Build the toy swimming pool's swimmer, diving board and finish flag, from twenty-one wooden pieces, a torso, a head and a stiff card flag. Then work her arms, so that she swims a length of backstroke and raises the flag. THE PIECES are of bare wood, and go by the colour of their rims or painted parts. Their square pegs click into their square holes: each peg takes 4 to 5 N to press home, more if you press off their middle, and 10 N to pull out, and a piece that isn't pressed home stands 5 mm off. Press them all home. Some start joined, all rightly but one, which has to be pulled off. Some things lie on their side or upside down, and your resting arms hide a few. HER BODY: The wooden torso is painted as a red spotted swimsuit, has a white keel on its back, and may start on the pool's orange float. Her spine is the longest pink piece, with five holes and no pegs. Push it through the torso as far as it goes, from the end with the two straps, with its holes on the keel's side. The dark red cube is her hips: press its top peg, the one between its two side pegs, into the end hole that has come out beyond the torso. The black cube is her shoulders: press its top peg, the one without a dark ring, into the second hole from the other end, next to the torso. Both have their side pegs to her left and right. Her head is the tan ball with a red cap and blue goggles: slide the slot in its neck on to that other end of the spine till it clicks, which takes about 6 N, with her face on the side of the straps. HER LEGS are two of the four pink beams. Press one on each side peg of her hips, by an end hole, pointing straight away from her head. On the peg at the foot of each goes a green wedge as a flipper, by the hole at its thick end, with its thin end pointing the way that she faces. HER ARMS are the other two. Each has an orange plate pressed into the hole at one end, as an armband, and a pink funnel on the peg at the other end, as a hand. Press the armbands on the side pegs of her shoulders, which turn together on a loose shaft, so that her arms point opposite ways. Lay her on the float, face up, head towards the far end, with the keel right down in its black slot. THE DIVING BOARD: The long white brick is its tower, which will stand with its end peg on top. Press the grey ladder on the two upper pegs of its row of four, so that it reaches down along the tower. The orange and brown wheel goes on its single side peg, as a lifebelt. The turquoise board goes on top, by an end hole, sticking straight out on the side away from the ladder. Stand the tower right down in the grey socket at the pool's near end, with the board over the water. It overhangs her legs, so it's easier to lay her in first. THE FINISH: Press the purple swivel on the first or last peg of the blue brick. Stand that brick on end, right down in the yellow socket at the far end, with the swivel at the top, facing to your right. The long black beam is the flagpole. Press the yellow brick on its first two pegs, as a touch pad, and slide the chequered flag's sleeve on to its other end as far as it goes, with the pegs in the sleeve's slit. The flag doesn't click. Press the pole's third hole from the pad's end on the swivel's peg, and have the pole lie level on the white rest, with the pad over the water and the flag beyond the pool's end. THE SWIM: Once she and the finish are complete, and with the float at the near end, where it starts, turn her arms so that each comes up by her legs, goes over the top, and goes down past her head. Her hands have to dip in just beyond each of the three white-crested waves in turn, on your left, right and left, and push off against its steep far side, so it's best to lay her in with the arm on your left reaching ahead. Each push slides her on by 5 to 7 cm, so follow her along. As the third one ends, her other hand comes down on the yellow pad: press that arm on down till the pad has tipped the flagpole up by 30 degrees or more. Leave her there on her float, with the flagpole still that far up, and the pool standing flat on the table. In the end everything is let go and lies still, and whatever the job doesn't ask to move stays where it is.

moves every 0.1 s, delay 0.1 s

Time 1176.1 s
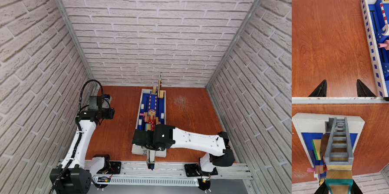C551 R502670304490595530401489502031 L440672356513580559599496484047

R509516502495507487490 L502502503503501502500
R509515501495506488490 L502502503503501502500
R509514501495506489490 L503502502502501502500
R508513501495506489490 L503502502502501502500
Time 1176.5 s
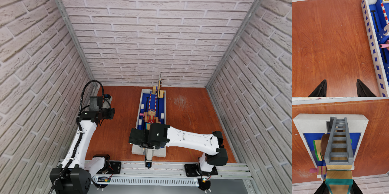C551 R502671305495595530400493506031 L440673356511579560599499483047

R508512500495505490490 L503500502
R508512499495504490490 L503500501
R509511498495503491490 L503500501
R509511498495503491490 L504500500
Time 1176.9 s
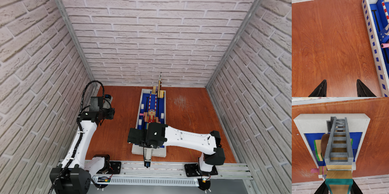C551 R502671305497595529401494508031 L440673357511579560598500483047

R509511498495502492490 L504500500
R508511498495502492490 L504500500
R508511498495502492490 L503500500
R508511498495502492490 L503500500
R508511498495502492490 L503500500
R508511498495502492490 L503500501
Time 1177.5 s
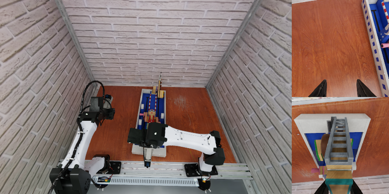C551 R502672306498596529401495509031 L440673357511579561598500482047

R507510497496502493490 L503500500
R505507496496501495490 L502500500
R504503496497501497490
R503501496498501498490
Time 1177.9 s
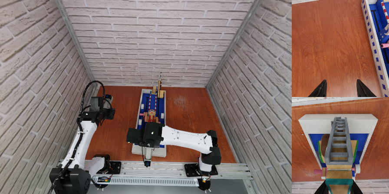C551 R504674306503596528400500510031 L441673357511579561598501482047

R502501497
R502501497
R501502497
R502502497
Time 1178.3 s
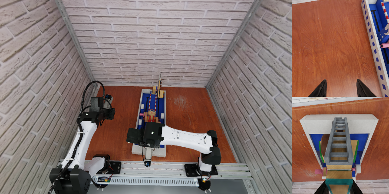C551 R504674306503596528401500511031 L441673357511579561598501482047

R501502497
R501502497
R501502497
R501501497
R501501497
R501501497
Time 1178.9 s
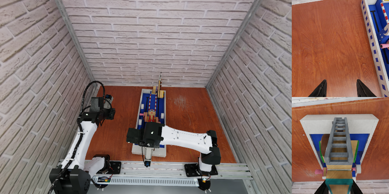C551 R504674306504596528401501511031 L441673357511578561598500482047

R502501497
R501501497
R501501498
R501501498
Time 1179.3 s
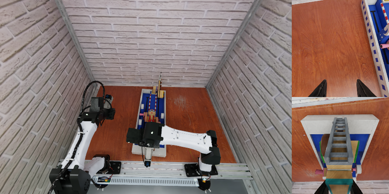C551 R504674306504596527401501511031 L441673357511578561598500482047

R501501498
R501504499
R502507499
R502507499
R502509499
R501509499
R501507499
R501504499
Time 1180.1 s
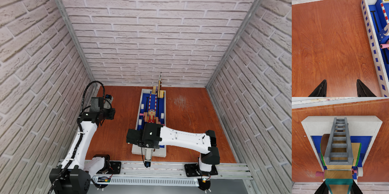C551 R505677306506596527401504511031 L441673357511578561598500482047

hold
hold
hold
hold
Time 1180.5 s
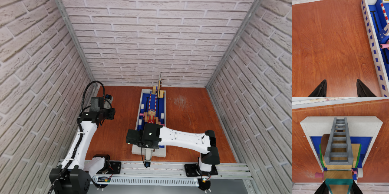C551 R504677306506596527401503511031 L441673357511578561598500482047

R501498500
R501496500
R501496500
R501496500
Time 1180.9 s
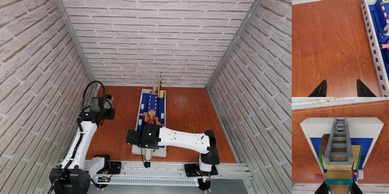C551 R504678305506596526401503511031 L441673357511578561598500482047

R501496500
R501496500
R501496500
R502496500
R501496500
R501496500
R501497500
R501498500
R501497500
R501498500
R501498500
R501497500
R501498500
R501497500
R501498500
R501497501
R501496501
R501496501
R501496501
R500496500
R500496500
R500496500
R500496500
R500496500
R500496500
R500496500
R501497500
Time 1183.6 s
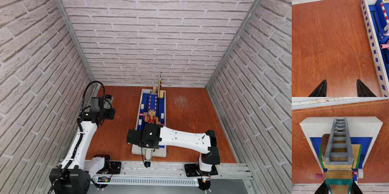C551 R504677306505596526401502511031 L441673357511578561598500482047

R501498500
R501498500
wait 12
R500502500
R500503500
R500505500
R500507500
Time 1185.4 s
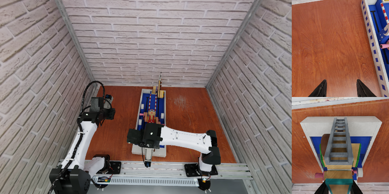C551 R504676306505596526401502511031 L441673357511578561598500482047

R500509500
R500511500
R499511500
R499511500
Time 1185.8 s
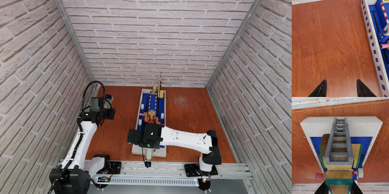C551 R505678306505596526401502511031 L441673357511578561598500482047

R499511500
R499511500
R499511500
R499511500
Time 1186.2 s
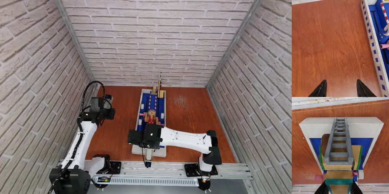C551 R505679306505596526401502511031 L441673357511578561598500482047

R499511500
R499511500
R499512500
R499512500
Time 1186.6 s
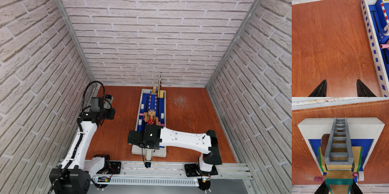C551 R505681306505596526401502511031 L441673357511578561598500482047

R499511500
R500511500
R500511500
R500511500
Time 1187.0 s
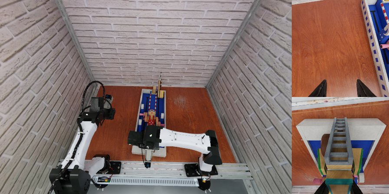C551 R505682306505596526401502511031 L441673357511578561598500482047

R499511500
R499512500
R499512500
R500512500
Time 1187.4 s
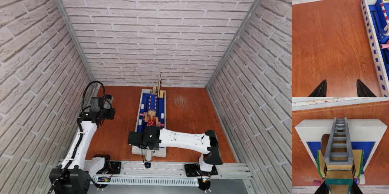C551 R505684306505596526401502511031 L441673357511578561598500482047

R500511500
R500511500
R500511500
R500511500
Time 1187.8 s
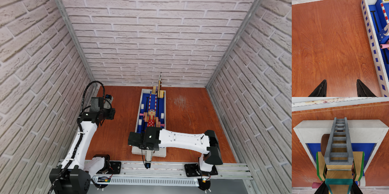C551 R505685306505596526401502511031 L441673357511578561598500482047

R500511500
R499511500
R499513500
R499514500
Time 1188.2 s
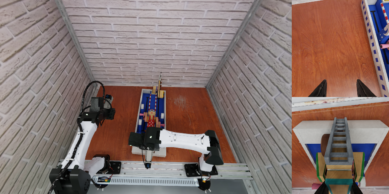C551 R505686306504596527401501511031 L441673357511578561598500482047

R500515500
R500516500
R500517500499501497490
R500517500499501497490
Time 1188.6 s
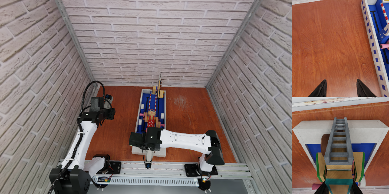C551 R505686306503596527401500511031 L441673357511578561598500482047

R500518500499501497490
R500519500499501497490
R500520500499501497490
R500500500500500500490
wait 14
R500500500
hold
hold
hold
hold
hold
hold
R501500500500500500522
R501500500500500500522
R501500500500500500519
hold
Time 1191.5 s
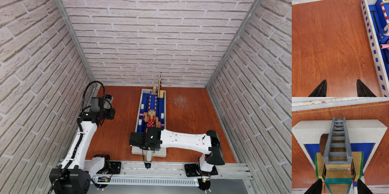C551 R504685306502596527401499511051 L441673357511578561598500482047

R503501499
R503501499
R503484497
R503468494
R505459502498502500500
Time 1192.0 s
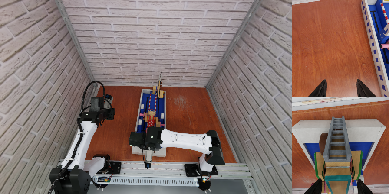C551 R503681306499596527401496511051 L441673357511578561598500482047

R512464510496504499500
R521476529492508500500
R526482546490511503500
R525485558489512508500
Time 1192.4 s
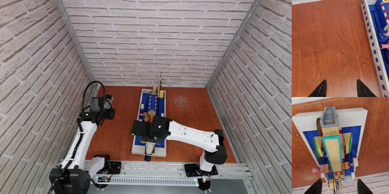C551 R506668315494597525403488521051 L441673357511578561598500482047

R522484560489510514500
R517484559490508518460
R512486559492507520460
R507490561494506523467
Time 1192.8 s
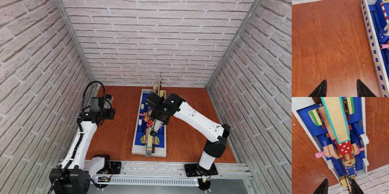C551 R517662339483597519411477540012 L441673357511578561598500482047

R503495562496505523488
R501502566497504523500
R498506569499504524500
R497512573501504524500
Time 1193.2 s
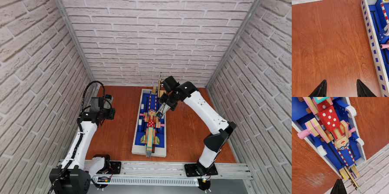C551 R524659360465591522424458550000 L441673357511578561598500482047

R497514574503504524500
R497517575505503523500
R497521576506503522500
R499527577508503521500
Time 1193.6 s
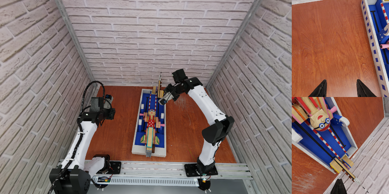C551 R529660383449580532440440553000 L441673357511578561598500482047

R500530577510503521500
R501532575511503519500
R501531575512504519500
R499530567512503517500
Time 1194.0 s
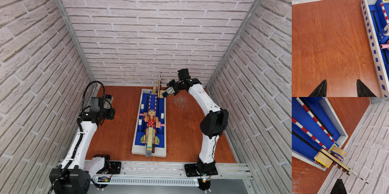C551 R534668406440567545454426549000 L441673357511578561598500482047

R498530558511502514500
R497527545509501512500
R496525537507501510500
R496523528505500508500
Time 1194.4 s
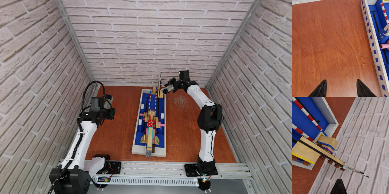C551 R536674421437555554463417541000 L441673357511578561598500482047

R496524523503500507500
R496524518502500506500
R497523515501500505500
R497522512500500505500
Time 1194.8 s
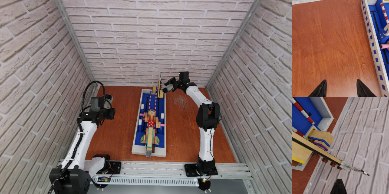C551 R537676427435550558466414537000 L441673357511578561598500482047

R497523510499500504500
R497525508498500504500
R497527507497499503500
R497526505496499503500
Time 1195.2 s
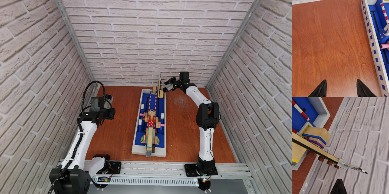C551 R537676429435547559467412534000 L441673357511578561598500482047

R497526504496499503500
R496523503496499503500
R496521503497499503500
R496522502496499503500
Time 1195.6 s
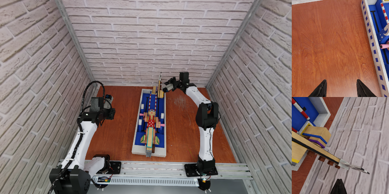C551 R537677429435547559467412535000 L441673357511578561598500482047

R496522502496499502500
R496523502496499502500
R496523502496499502500
R496523502496499502500
R496523502496499502500
R496523502496499502500
R497521501496499502500
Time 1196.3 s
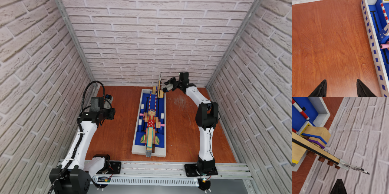C551 R537679430434547559468412535000 L441673357511578561598500482047

R498515500497500502500
R498506499
hold
R499498500
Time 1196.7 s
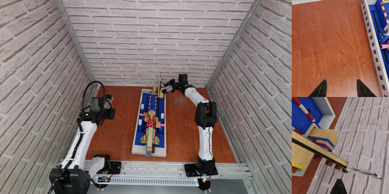C551 R536683430434548557469413537000 L441673357511578561598500482047

hold
hold
hold
hold
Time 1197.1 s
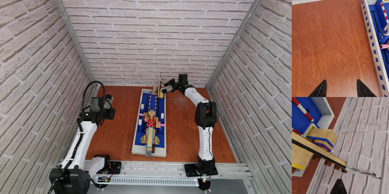C551 R536683430434548557469412537000 L441673357511578561598500482047

hold
R499498500
R499498500
R492503506
R485509513
R478514520
R473517524
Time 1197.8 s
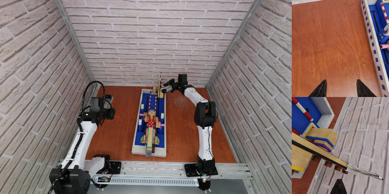C551 R535685433433547557470412538000 L441673357511578561598500482047

R478518518
R487517514
R497514511
R501508513502503498500
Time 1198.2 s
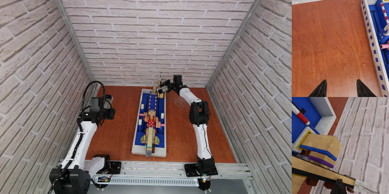C551 R529692437432548556470412538000 L441673357511578561598500482047

R502507513502503498500
R503510513502503498500
R503512513501502499500
R503514512
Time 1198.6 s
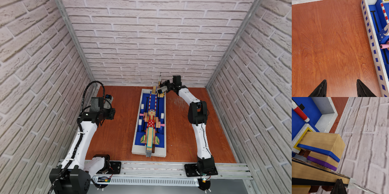C551 R528694439432547556470412537000 L441673357511578561598500482047

R503511509
R502511505
R502511503499502498500
R502511502498502498500
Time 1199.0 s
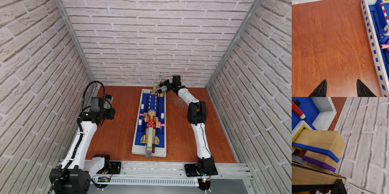C551 R528694441432545557471411535000 L441673357511578561598500482047

R508504497498502498500
R515496493498502498500
R523485485498502498500
R531474478497502497500
R527474482498502497500
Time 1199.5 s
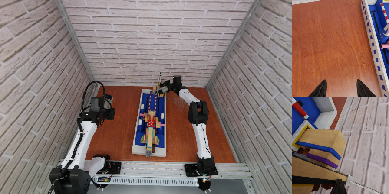C551 R532695437432547557471412538000 L441673357511578561598500482047

R516473490
R504474495503499498500
R499479495503498499500
R498480495503498499500
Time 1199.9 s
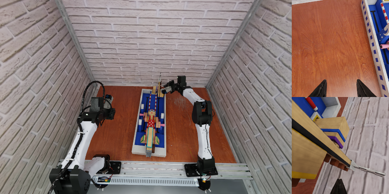C551 R538693436434549557471413541000 L441673357511578561598500482047

R498479496503498499500
R498479496504499499500
R498479496504499499500
R498479497504499499500
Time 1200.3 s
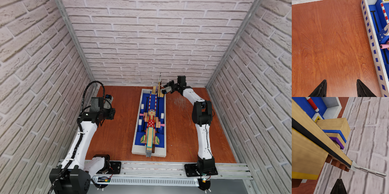C551 R538694436434549557471414541000 L441673357511578561598500482047

R498477497504499499500
R498476498504499499500
R498476498505499499500
R498476498505499499500
R498476498505499499500
R498476498505499499500
R498476498504499499500
R498477498504499499500
R498480498503499499500
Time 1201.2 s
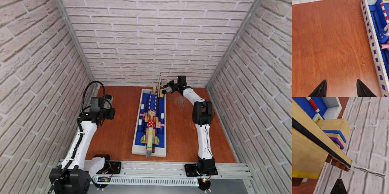C551 R538692436434549557471413540000 L441673357511578561598500482047

R498485499
R498488499
R498487499
R498487500
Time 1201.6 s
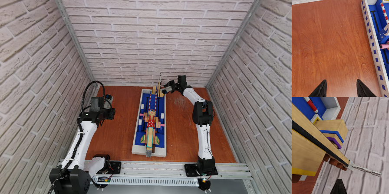C551 R538691435434549557470413540000 L441673357511578561598500482047

R498487500
R498487500
R498486500
R497475490497503504500 L505501499499499498500
R497463481491507509500 L510502498498499496500
R496453469483512514500 L516503497497498494500
R495449462477516519500 L519504496496497493500
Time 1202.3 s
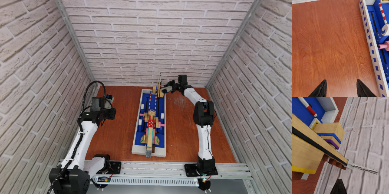C551 R538685431434549557477415546000 L444673356513579560598498482047

R495457459473519521500 L522505494494495492500
R497470459470521522500 L524506494493494491500
R498482460468522522500 L525507494492493491500
R499488461466523522500 L524507494492492491500
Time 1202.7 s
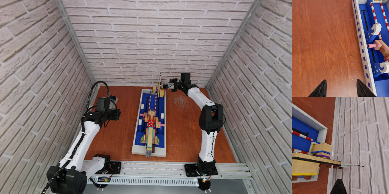C551 R535671417432547556503425566000 L452675354519581556598489483047

R499490461467523522500 L523505495493491491500
R499488461468523522500 L522503496493491492500
R500489461469524522500 L521503497493491493500
R500490462469524522500 L520502498494492493500
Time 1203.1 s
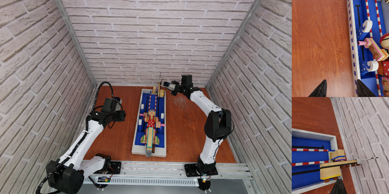C551 R534667404433549555532452582000 L461677351523583551597481489047

R500494462469525522500 L517500498495492494500
R500497462469525523500 L515499499496492495500
R500500462469525523500 L514499500496493496500
R500501463469525523500 L513499500496493496500
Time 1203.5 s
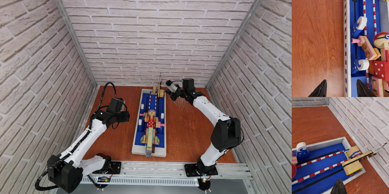C551 R533664390433550555556485582000 L467678349525585547597475494047

R500501464471525523500 L512499500496494497500
R500502464471525523500 L511499500497494497500
R500505465472526523500 L510499501497495497500
R500505467472526523500 L509499501497495498500
